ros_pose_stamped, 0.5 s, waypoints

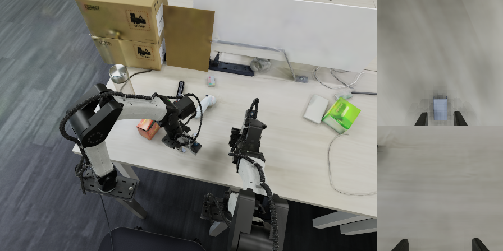R 291 -229 76, 76 2 -66, 2 -100 0, 57. L 202 -3 24, -13 -28 -95, -90 44 -1, 23. Camera -165 -112 855, 49 11 -86, 21 -98 0
right_pose: {position: {x: 0.2914, y: -0.2285, z: 0.0756}, orientation: {x: -0.910, y: -0.012, z: -0.415, w: 0.004}}
right_gripper: {position: 0.0568}
left_pose: {position: {x: 0.2016, y: -0.0028, z: 0.0244}, orientation: {x: 0.524, y: -0.838, z: 0.085, w: 0.129}}
left_gripper: {position: 0.0231}

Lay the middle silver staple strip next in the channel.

right_pose: {position: {x: 0.2914, y: -0.2283, z: 0.0754}, orientation: {x: -0.910, y: -0.012, z: -0.415, w: 0.004}}
right_gripper: {position: 0.0575}
left_pose: {position: {x: 0.2015, y: -0.0037, z: 0.0171}, orientation: {x: 0.526, y: -0.837, z: 0.081, w: 0.130}}
left_gripper: {position: 0.0237}
